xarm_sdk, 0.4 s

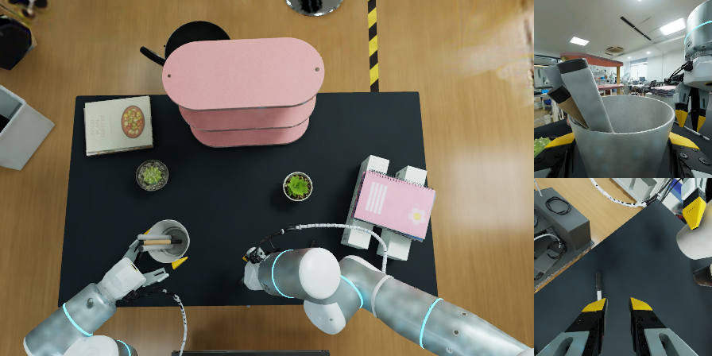R 595 -16 109, -8 46 -88, 74 62 26, 31. L 653 200 168, 68 -71 -19, -72 -70 0, 110. Camera 645 -67 1207, 18 0 -98, 2 -100 0
right.set_servo_cartesian([595.4, -16.0, 109.0, 163.5, -22.9, 136.5])
right.set_gripper_position(189)
left.set_servo_cartesian([653.4, 200.3, 167.9, -179.0, -79.0, -46.9])
left.set_gripper_position(666)

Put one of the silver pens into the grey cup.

right.set_servo_cartesian([565.8, -150.4, 56.0, 177.4, -2.0, 154.0])
right.set_gripper_position(195)
left.set_servo_cartesian([653.4, 200.3, 167.8, -178.9, -79.0, -47.1])
left.set_gripper_position(420)
